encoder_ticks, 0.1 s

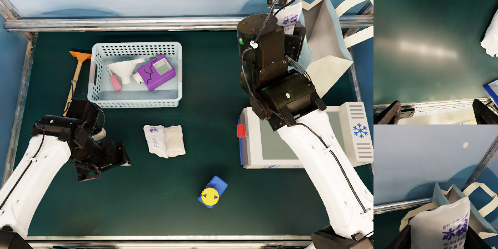R joints 27 109 114 -34 48 7, 517 -196 368, 86 -41 -31, -34 -91 24, 61. L joints -8 98 71 -71 18 -25, 254 218 95, -19 -27 -94, 33 -92 20, 92. Camera 150 -1 853, 29 1 -96, 0 -100 -1
2350,3284,3343,1667,2589,2129,61,1961,3162,2853,1237,2252,1760,92

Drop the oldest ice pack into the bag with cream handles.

2312,3322,3406,1747,2616,2052,20,1911,3199,2888,1184,2307,1658,92
